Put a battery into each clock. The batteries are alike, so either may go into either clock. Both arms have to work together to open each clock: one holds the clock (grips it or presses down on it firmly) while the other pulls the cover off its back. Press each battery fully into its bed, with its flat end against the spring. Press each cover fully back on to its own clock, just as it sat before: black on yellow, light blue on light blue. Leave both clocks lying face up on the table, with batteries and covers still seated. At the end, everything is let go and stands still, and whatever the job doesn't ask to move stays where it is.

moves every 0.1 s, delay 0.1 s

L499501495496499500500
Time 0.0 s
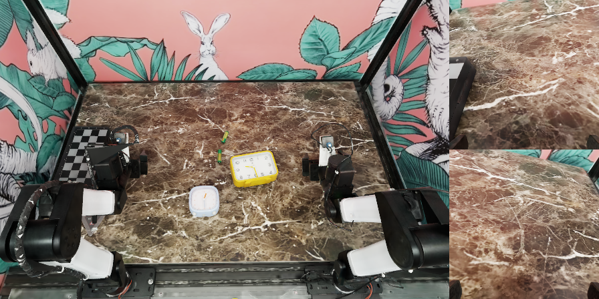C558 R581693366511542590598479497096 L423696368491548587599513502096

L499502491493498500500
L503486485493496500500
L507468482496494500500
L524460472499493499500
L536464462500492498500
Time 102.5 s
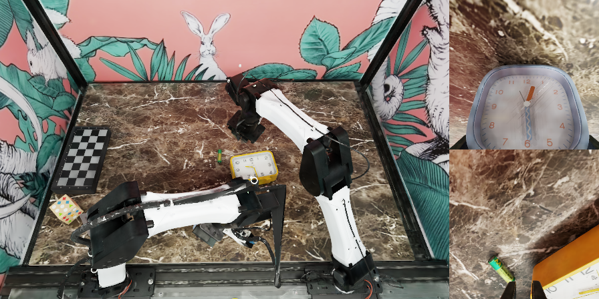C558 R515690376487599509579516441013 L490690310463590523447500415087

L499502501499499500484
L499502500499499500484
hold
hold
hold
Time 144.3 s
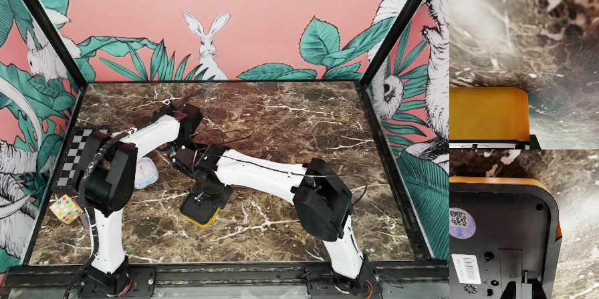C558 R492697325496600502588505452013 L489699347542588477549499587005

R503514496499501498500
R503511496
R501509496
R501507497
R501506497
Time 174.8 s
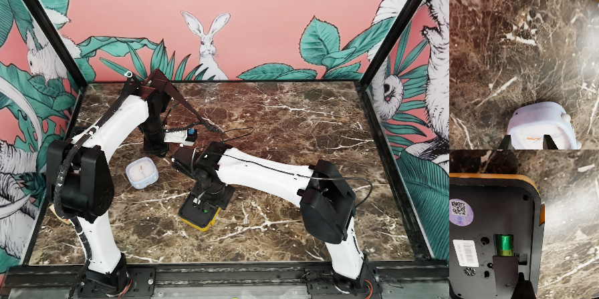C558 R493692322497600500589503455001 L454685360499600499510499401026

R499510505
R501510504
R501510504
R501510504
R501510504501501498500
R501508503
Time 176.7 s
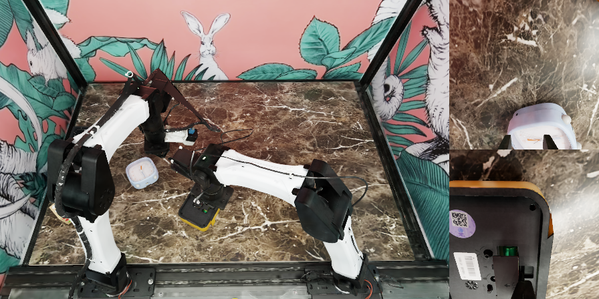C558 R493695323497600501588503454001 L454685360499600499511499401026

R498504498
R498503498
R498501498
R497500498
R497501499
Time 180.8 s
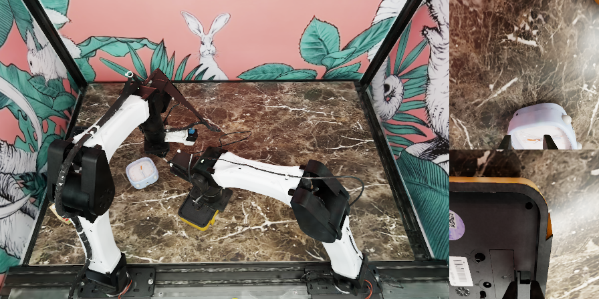C558 R492696322499600501589502454011 L454685360499600499511499401026

R501482499
R502487499
R501488499
R499488500
R499488500
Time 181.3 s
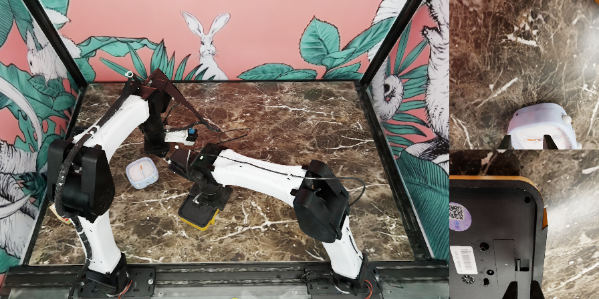C558 R493694322500600501589500454011 L454685360499600499511499401026

R499488501
R499489500
R499491500
R500493500
R499495500
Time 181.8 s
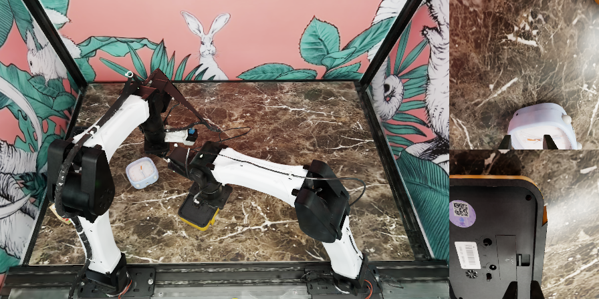C558 R492692322500600501589500454011 L454685360499600499511499401026

R499496500
R499496500
R499496500
R499496500
R499498500
hold
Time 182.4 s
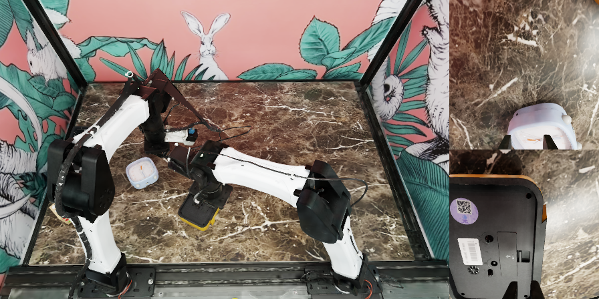C558 R492691322499600501589501454011 L454685360499600499511499401026

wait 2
R506501508500503501500
R511501515501506501500
R529501529501512501500
R546503540500518500500
R560504549500522499500
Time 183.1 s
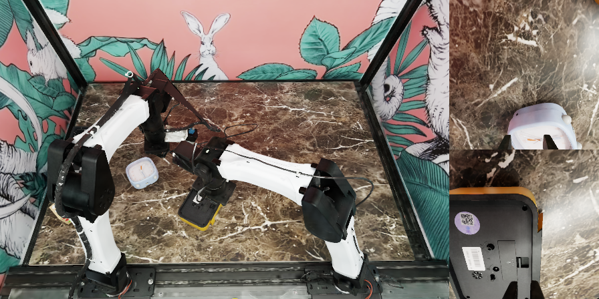C558 R496690326498600502586503449011 L454685360499600499511499401026

R563504552500523500500
R562505550500523500500 L503494491498502503508
R562505549499523500500 L505488482496503506508
R559505546499521499500 L515475467494507511528
R557505542498520499500 L522464456493509515524
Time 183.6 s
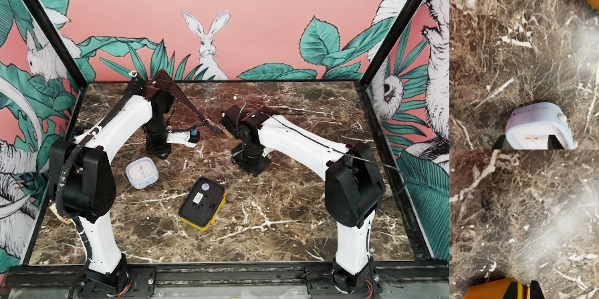C558 R522689349499600503563503423011 L456684358496600498507498400040

R542505531498515499500 L535466448496512518532
R529506523498510499500 L543475445499514519520
R514510510497504499500 L548493445502515519528
R506514502496501499500 L551505450505515518519
R503515499495500498500 L553519456508514515510
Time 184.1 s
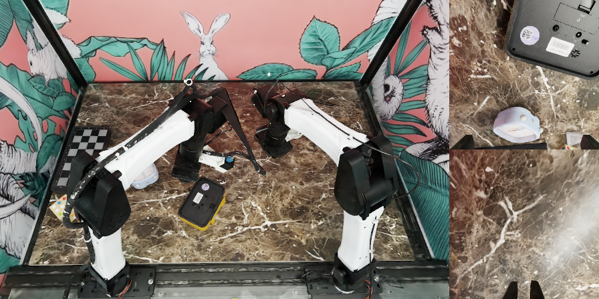C558 R536687360498600506548506412011 L478674339479598503482499402091

R503515499495500498500 L555533459510514514500
R503515499495500498500 L547548461507513514500
R503514500496500499500 L539557462505512514500
R502512499497500499500 L520550472503507513500
R500507499 L507540481502504511500
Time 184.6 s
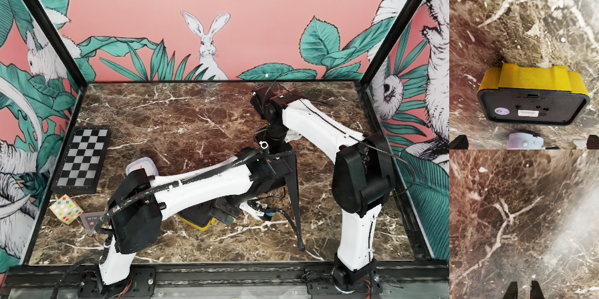C558 R536689360500600503548503412011 L502686319468593518456502410095

R500503499 L498525493501500508500
R500503499 L493516500501499506500
R500502500 L492512503501498505500
R500502499 L491512503500498506500
R500502499 L490512502500498506500
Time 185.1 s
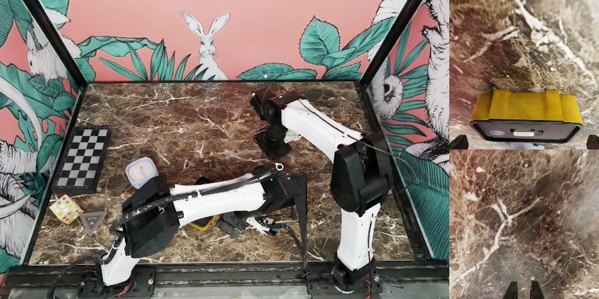C558 R536690360500600502548502412011 L505691315466592520453502412095

L490512502500498506500
L491510501499499506500
L494507501499499504500
L496503501
L496499501
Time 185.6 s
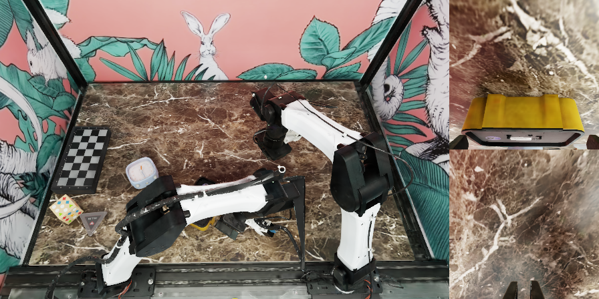C558 R536691360500600502548502412011 L503694315462590520454500411095

L497499500
L497499500
L498499499
L499499499
hold
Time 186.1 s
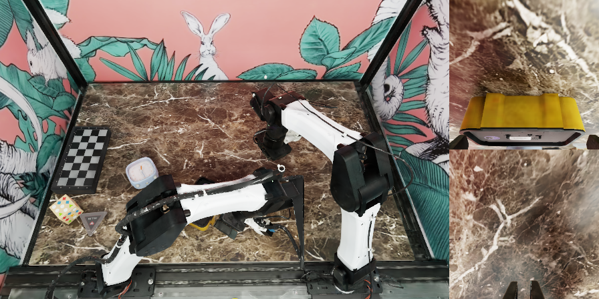C558 R536691360500600502548502412011 L502694316461590519454499411095

hold
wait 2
L504505502501502498500
L508511505502503496500
L510524506503506494500
L512534507503508493500
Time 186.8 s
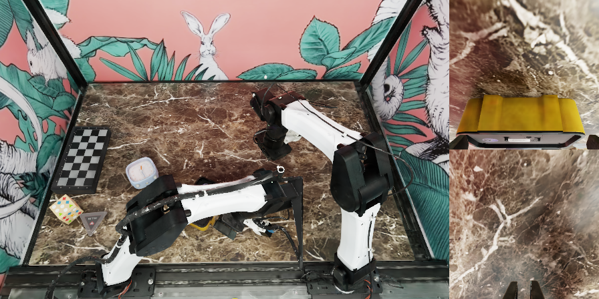C558 R536691360500600502548502412011 L502696316461590520454499411095

L506531509502506495500
L502522511502503496500
L500513511501501497500
L498508509501500499500
L501504506
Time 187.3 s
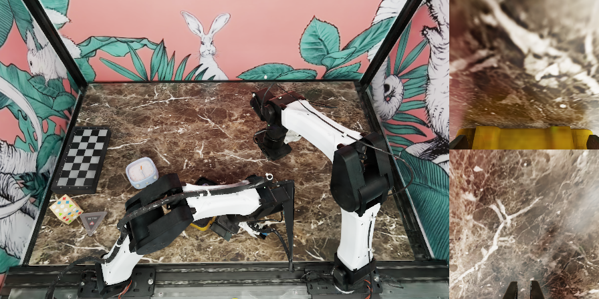C558 R536691360500600502548502412011 L500705318463590521451500413095

L504502503
L504503502
L504502502
L504502502
L504503502
L503502501
L502502501
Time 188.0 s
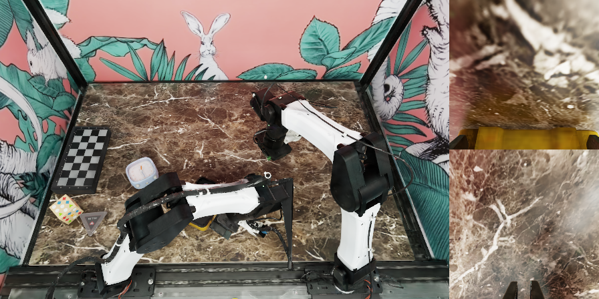C558 R536691360500600502548502412011 L500705319463590522451501413095

hold
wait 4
L500501498
L500501496
L500501497
L500500498
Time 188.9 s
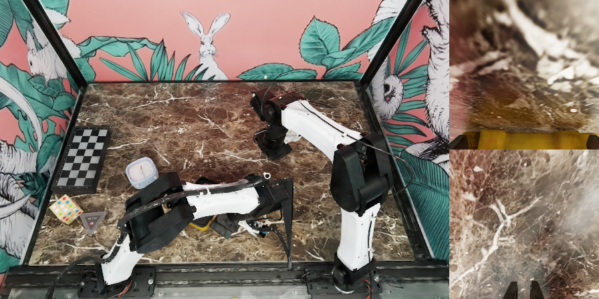C558 R536691360500600502548502412011 L500706319464590522451501413095

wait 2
L499500500
L498500501499499500500
L495500502499498500500
L494500503
L492500504499497500500
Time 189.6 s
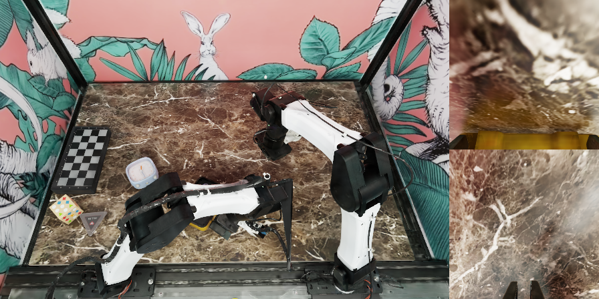C558 R536691360500600502548502412011 L499706319463590522451501413095

L492499505499496500500
L495498505500497499500
L496498503
L497497502
L499496502
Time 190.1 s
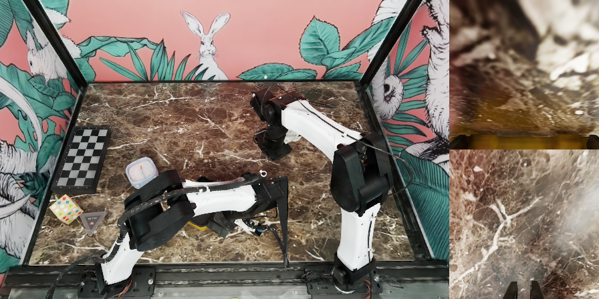C558 R536691360500600502548502412011 L497707320461590520453499412095

L500495502
L500495502
L500495502
L500495502
L500495501500499499474
L501495500500499499474
L501495500500499499485
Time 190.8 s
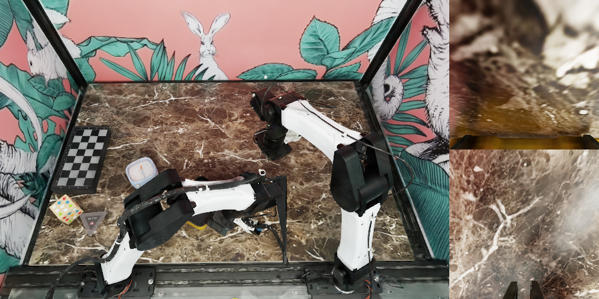C558 R536691360500600502548502412011 L496708320461590520454499411087

L501495499500500499484
L501496499500500499484
L501496500
L501496500
L500497501
L500497501
